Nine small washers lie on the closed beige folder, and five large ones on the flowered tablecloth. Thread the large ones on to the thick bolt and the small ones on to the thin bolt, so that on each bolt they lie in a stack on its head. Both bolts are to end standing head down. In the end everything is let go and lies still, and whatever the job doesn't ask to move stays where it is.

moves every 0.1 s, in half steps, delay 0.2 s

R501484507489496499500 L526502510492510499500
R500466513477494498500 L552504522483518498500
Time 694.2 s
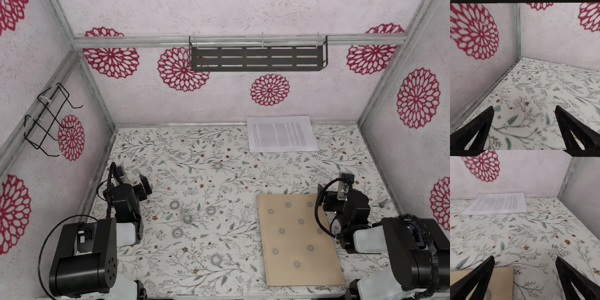C551 R601703372508537593600501491094 L421697377465528590592492538095

R489426499461486496500 L606494532467536498500
R478398479446482498500 L645474541458550499500
R450424433422476499500 L673458518449560501500
R426470395399474500500 L679468488437562502500
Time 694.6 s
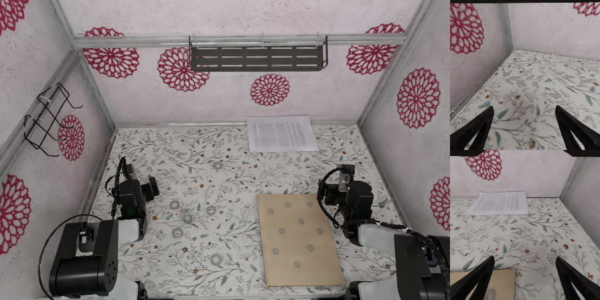C551 R600688376504544590600499496094 L434697381479540589597495525095

R416502347384472497500 L671478440428562507500
R415492311383472493500 L658478409424562511500
R443474298396476490500 L640464377423560514500
R467466296409482487500 L623450357426558517500
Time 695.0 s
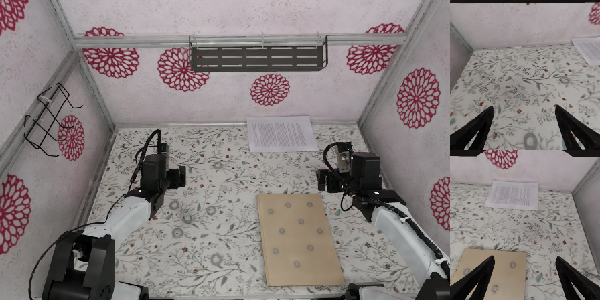C551 R589676367494574567599498510094 L464688380507562578600499491095

R492484326427490487500 L596444346432552517500
R504494357443494487500 L571446341436548519500
R511502403461498491500 L538466363446536519500
R512498439478502495500 L517482388454526517500
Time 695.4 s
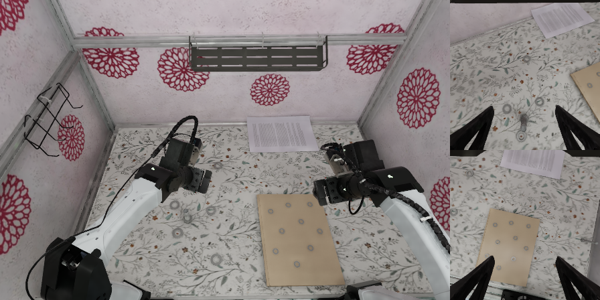C551 R583669346492592538598499522094 L485674362523581554593498463095

R509494464489502496500 L497504424467516514500
R507490476493502498500 L492510452478508511500
R504488483 L493506472487504506500
R504486486 L497500484493504504500
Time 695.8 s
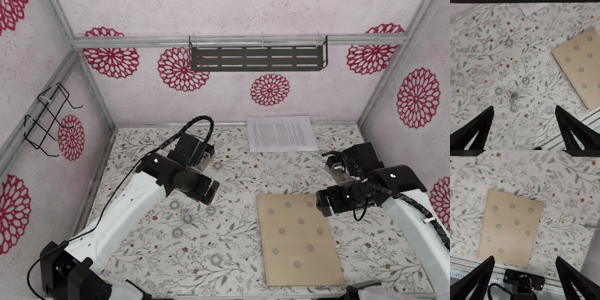C551 R584670340494595529597499522094 L487672350522590538589497454095

R502490490 L501496489494504502500
R502494493 L501496492
R502498496 L502494493
L502496496
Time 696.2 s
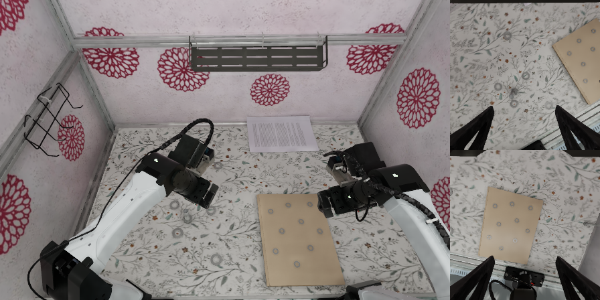C551 R584669338495596528598499522094 L486672349521591535588497453095

L502496499
hold
hold
hold
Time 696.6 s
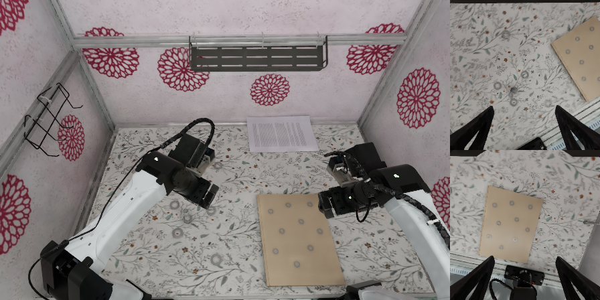C551 R584669338495596528598499521094 L487672348521592534588497452095

hold
R497522513501500502460 L493510511499488498460
R498544523498502501460 L488520520496476498460
R499596537497504503460 L475542539490452498475
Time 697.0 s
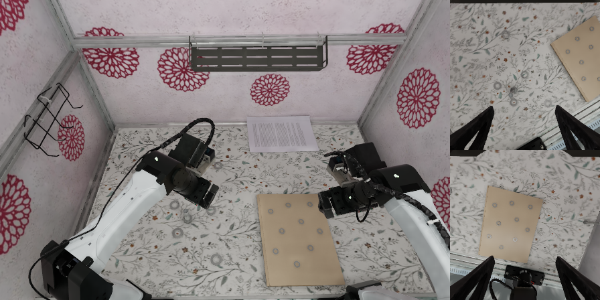C551 R584669338495596528598499521075 L487672348521592534588497452075

R500638547493504504476 L462560555486430496494
R503670544491506505485 L447574564485412497500
R506674545495506507500 L438578566487404500500
R504650527502504509500 L433582560490400500500
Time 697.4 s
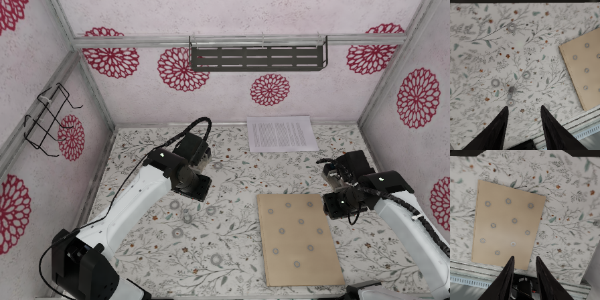C551 R585687341497598522598499520031 L485679354515594530597492476050

R501624517506502508500 L426584555491398502500
R499584511509500508500 L418586549494396502500
R498560507508500506500 L415590541494394505500
R498536507505498506500 L411594534496396508500
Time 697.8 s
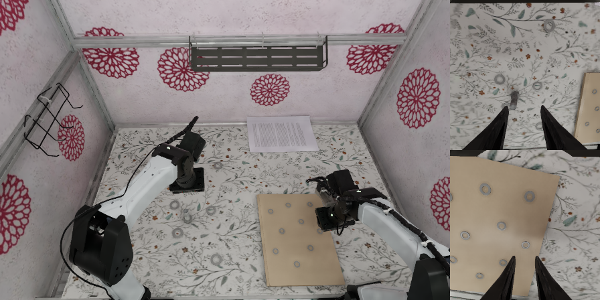C551 R586708341496598519599501517031 L477691364502596527597492522050

R497526503 L411594527498396510500
R497520500 L417598509499410511500
R499520493 L424600495499422511500
R498522488494498502500 L442586483499446511500
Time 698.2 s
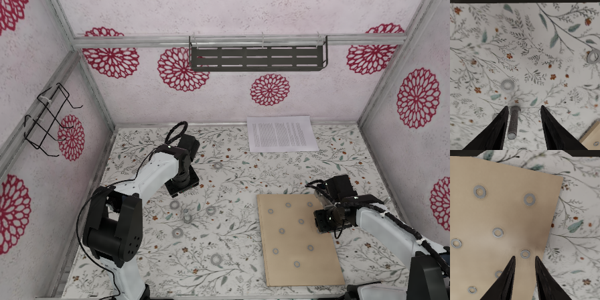C551 R586710343495597524599501517031 L468705371489597521577495564050

R500522487494498502500 L458568480500466510500
R501520489494498502500 L469540484502480509500
R501512494 L473522489502486509500
R499504498 L474514490499490508500
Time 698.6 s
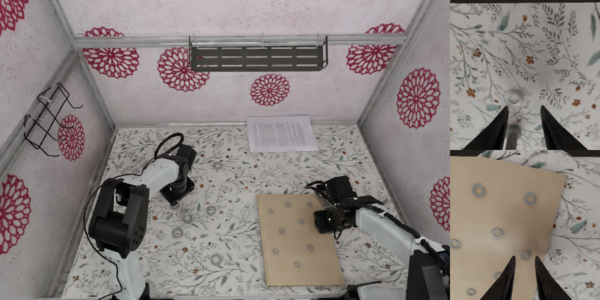C551 R586712341494597522599502517031 L463715369484597518564496577050

L473512486498492510500
L473512483496492508500
L472514482495492509500
L476510483496492508500
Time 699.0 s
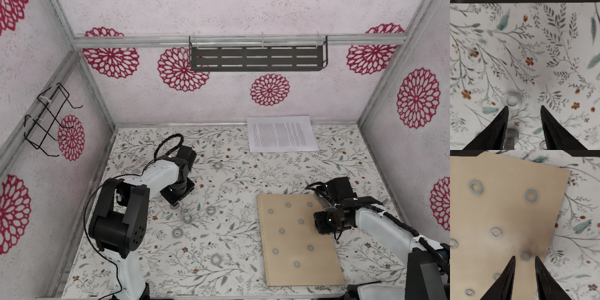C551 R586713342493597522598503517031 L463716370484597519562495578050

L483506488497496505500
L492502494
L496500498
hold
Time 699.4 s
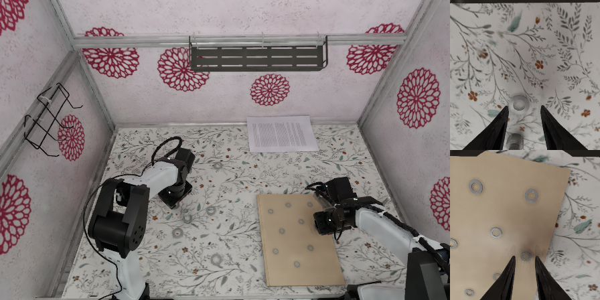C551 R586713341493597522598503517031 L460717368480596518560498580050

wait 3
R501504504503502500500 L503504500502500499500
R499508508507502499500 L503510500504500499500
R501514507507502499500 L503516497
R501514507507502499500 L503518497503502500500
R503514497502502499500 L502514490500502500500
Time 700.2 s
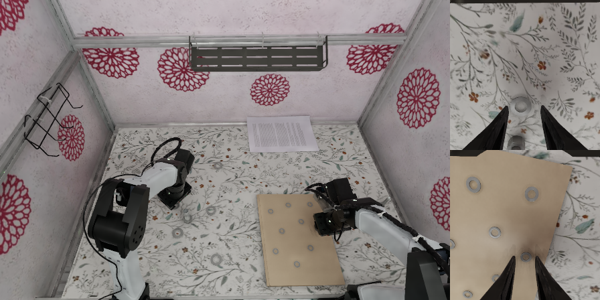C551 R586715341493597522598503517031 L460719367480596517560498580050

R505516488499502498500 L500514484496502501500
R506516485496502498500 L499516480
R504514486 L498516478494502502500
R504516483494502499500 L499518477494502502500
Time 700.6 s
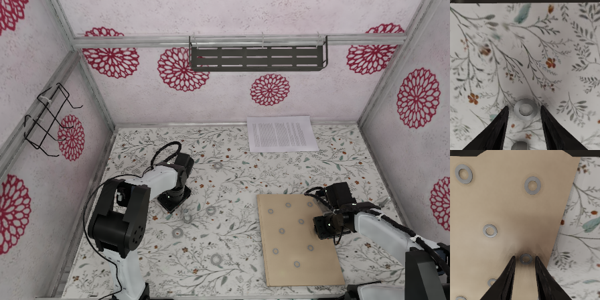C551 R586717339493597522598503517031 L459721366480597516560499580050

R505518481493502498500 L498520476491500502500
R504514486493502498488 L499516483494500502487
R502510490496500498488 L501512489496502501487
R504510489496502498486 L500512487494502502486
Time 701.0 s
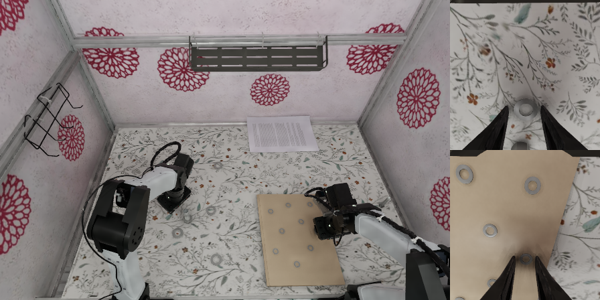C551 R586717340493597523598503517026 L459721366480596518560498580044

R504510489495502497492 L503510487493502501492
R505484503496502498493 L506484498494502499494
R504456517496504498494 L509460511496502501494
R538426544497518497494 L519408513503520497494
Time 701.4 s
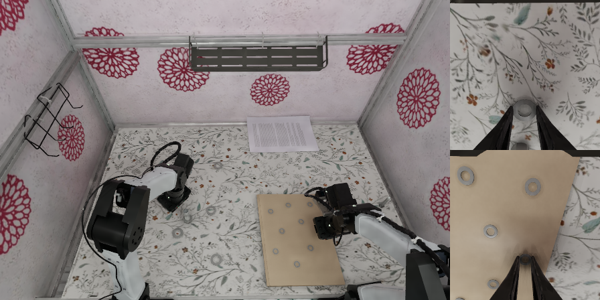C551 R586717340493597523598503517019 L459721366480596517560498580036

R570404569502532496504 L529364520514540491504
R618410577503550495500 L535356495519562492500
R644426568501556494500 L543356480522580489500
R661440557498558494500 L546396468516590494500
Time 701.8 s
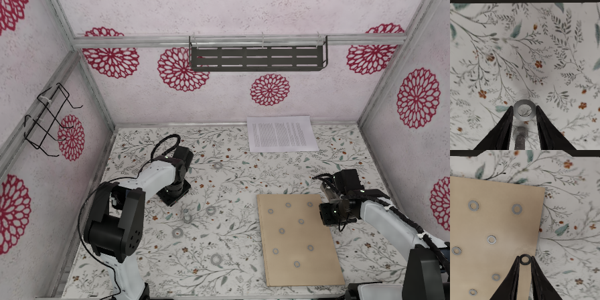C551 R595704350496596527600503503019 L460707367482596523569495572036

R668444553498558494500 L548442455506598501500
R671450548499556493500 L550480451497602505500
R676456541499554493500 L550494451495604507500
R654480524493546495500 L551492455499604506500
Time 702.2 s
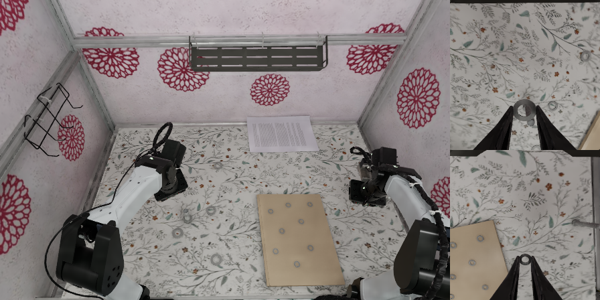C551 R622696360506596527596501471019 L464694361494594533592492538036

R632502513490538498500 L553488457504604505500
R584520501487526503500 L552494465503592503500
R553526495487518503500 L552504472498580501500
R526512494491510502500 L549516483494558499500
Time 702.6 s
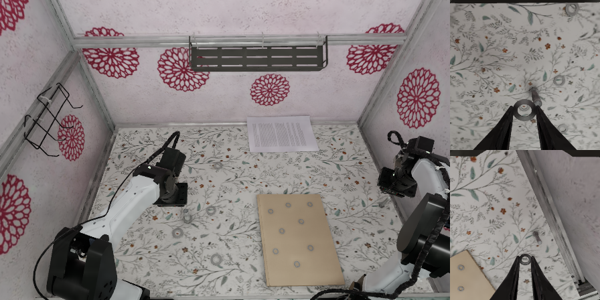C551 R644696364512597521587500451019 L467695352504595530600498494036

R516498497497506500500 L544526490490540498500
R514488501 L535522495492526496500
R514486504 L529514497495516497500
R513486503 L526500500499512493500
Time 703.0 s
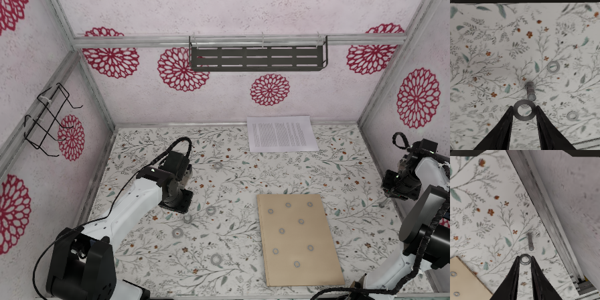C551 R646699363511598517586499449019 L470698350506597524596501473036

R513486503 L524496501501510492500
R510490502 L521498501501508492500
R507496499 L521498501501508492500
L520496502502506493500
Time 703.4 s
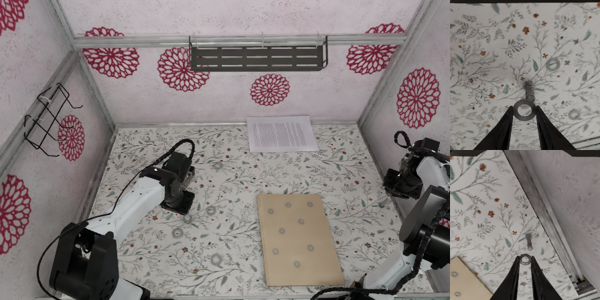C551 R647698364512598518586499449019 L471699350507597523596500471036

L515496503502504496500
L509496505
L505498506
L502498506
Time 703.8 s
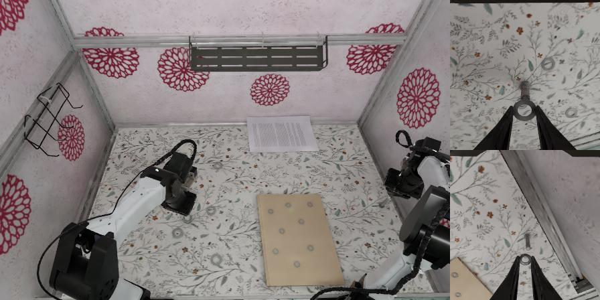C551 R647698363512598517585499448019 L473699349510597523595498468036

L502498506
L500498503
hold
hold
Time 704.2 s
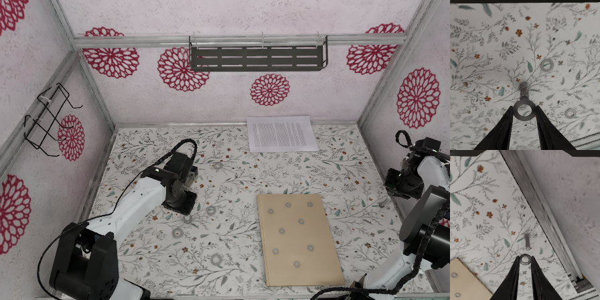C551 R647698363512598517585499448018 L473699350510597523595498468036

R506508501498502501500 L501514504496500501500
R513516500 L502532506491500502500
R510524500496502501500 L502528506491500502500
R507526499494502502500 L501514504
R503516503 L501498504
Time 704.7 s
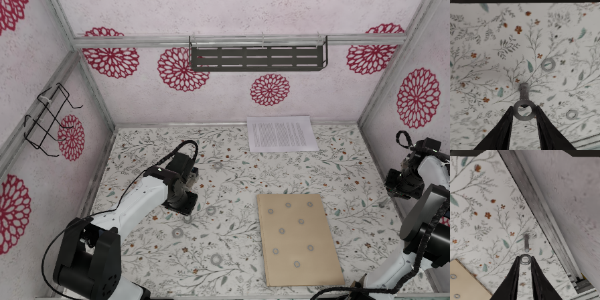C551 R649700363511598515585499447018 L473703350509598519595498468036

R501508504 L500494503
R501500504 L500494503
R501496504 L500494503
R501498504 L500494503
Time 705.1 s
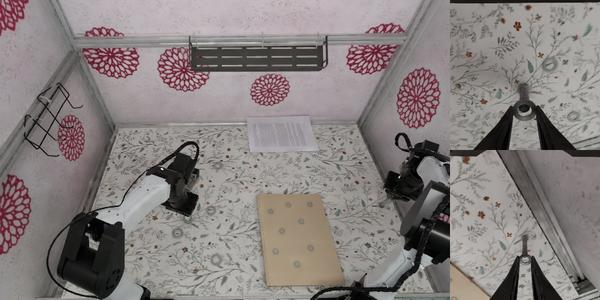C551 R649702363510599513584498446018 L473703350509598519595498468036

R501498504 L501494502
R501498504 L501494502
R501498504 L501494502
R501498504 L500496500
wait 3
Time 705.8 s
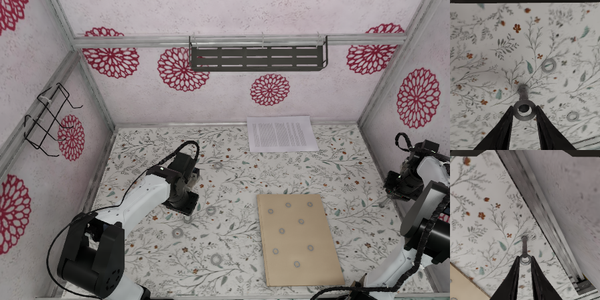C551 R649702363511599513584498446018 L474703350509598519595497468036

hold
R500504500 L499502498
R500508500498500501500 L499508498498500501500
R499512498 L499512498496500501500
R497518497495500504500 L499518498494500502500
R497522497493500504500 L497522497493500504500
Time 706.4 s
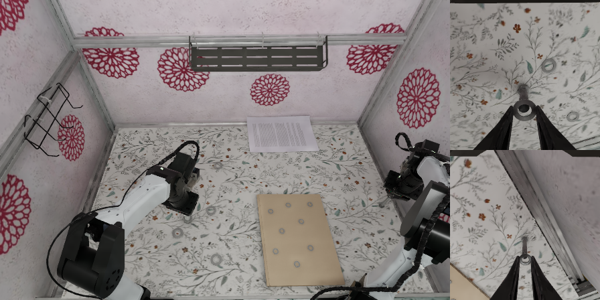C551 R649702363511598514584498446018 L474703350509598519595497468036

R496524495493500504500 L499526496491500505500
R496518495494500502500 L499522496493500504500
R500500500500500500500 L500500500500500500500
L500500500
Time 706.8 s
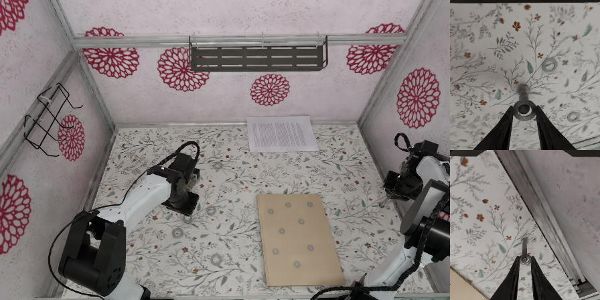C551 R650703364511599513584498446018 L473704350509598517595497468036

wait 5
R500486500503500497500 L497500500498500501500
R501472502506500495500 L496502498
R501464502509500495500 L496502498
R500458503511500494500 L497502497
R497460500512500493500 L497502497
R495468497515498493500 L497502497
R493486495509498495500 L497502497
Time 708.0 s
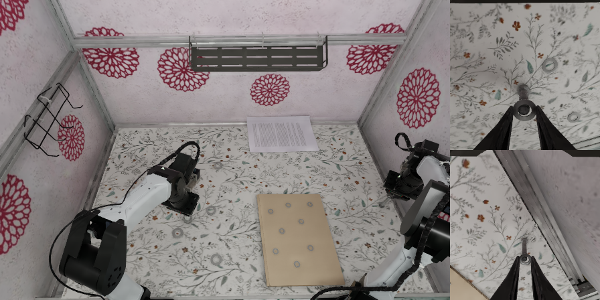C551 R650702364512598515584498446018 L474704350509598518595497468036

R492506491503498500500 L499502496
R492514494498498504500
R494518492
R491518492
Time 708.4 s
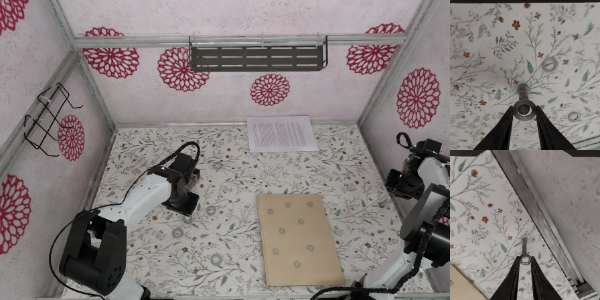C551 R650700364514597518584498446018 L473704350509598517595497468036

R491518492
R491518492
R490518490495498504500
R490518490495498504500
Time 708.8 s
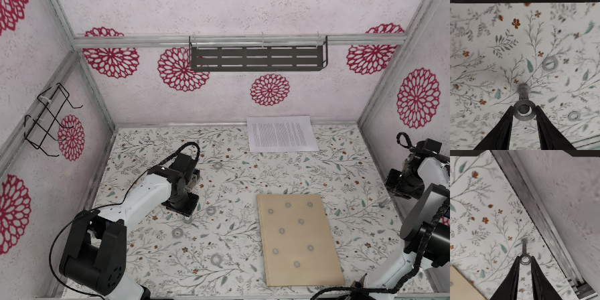C551 R650700365514597519584498446018 L473704350509598517595497468036

R492514491
R496510495
R499504498
R497504500
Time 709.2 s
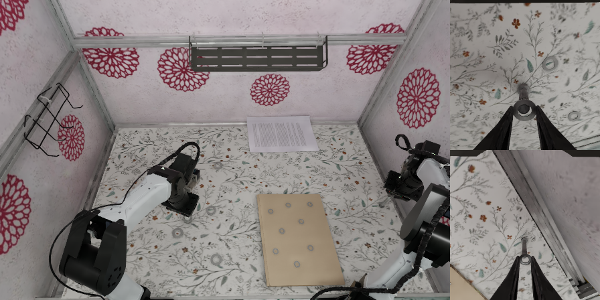C551 R649701363513598517584498446018 L473704350509598517595497468036

hold
hold
hold
hold
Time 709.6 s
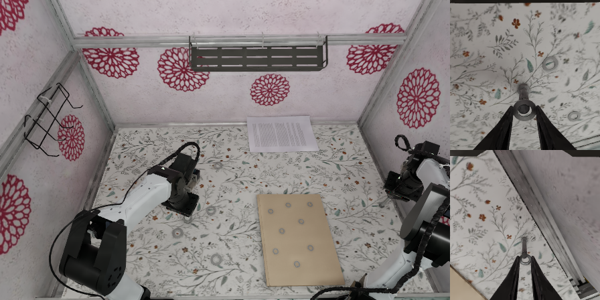C551 R649702363513598517584498446018 L473704350509598517595497468036

R497502500 L498500501501500502500
R496504501500500503500 L497500503
R497502500
hold
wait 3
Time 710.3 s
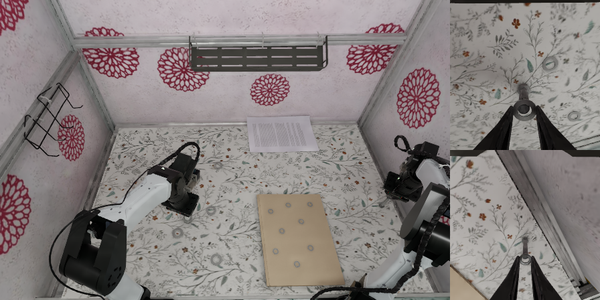C551 R649703363512598517584499446018 L473704350508598517595497468036

hold
R500502500 L498502501500500503500
R500506500498500501500 L496506501
R499510498 L496508501498498504500
R499514498497500503500 L497512500
R499514498 L499514498495500504500
R499516498496500501500 L499514498
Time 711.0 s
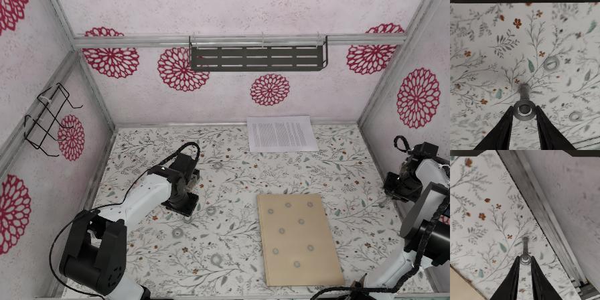C551 R649703363511598516584499447018 L473705350507598517595499468036

R499512498 L499512498
R500508500 L497508500
L499506498
L499506498
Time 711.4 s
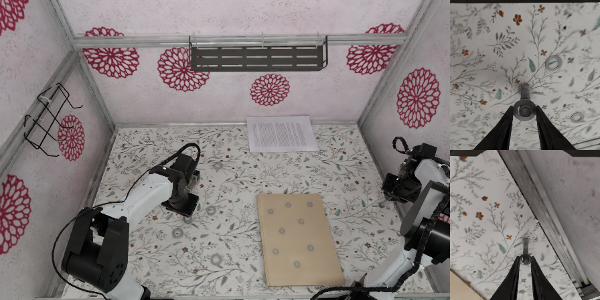C551 R649705363510598514584499447018 L473706350506599515595499468036

L499506498
L499506498
L499506498
L499506498
L499506498
L499504498
L497502497
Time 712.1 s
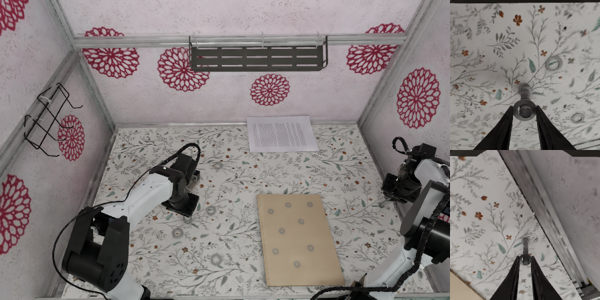C551 R649705363510598514584499447018 L473706350506599516595499468036

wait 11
R502508499 L501508502497500500500
R501516502498500501500 L503514503
R503526503495500504500 L504526505493500501500
R504534505494500505500 L505536503490500500500
R504534505495500504500 L505538503490500500500
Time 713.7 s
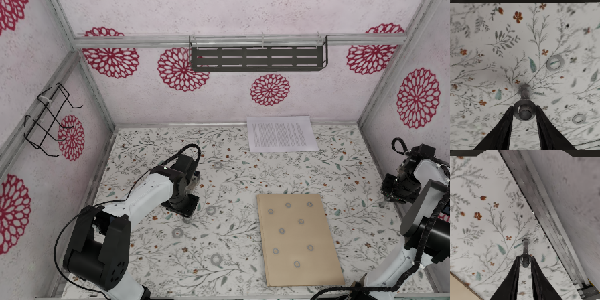C551 R649708363509599513585499447018 L472708350505599514595500468036

R505526506497500503500 L507534505492500499500
R505516506498500501514 L507526502494500499514
R504512502498500501513 L507520502494500499514
R496482493500500500508 L502490490496500498510
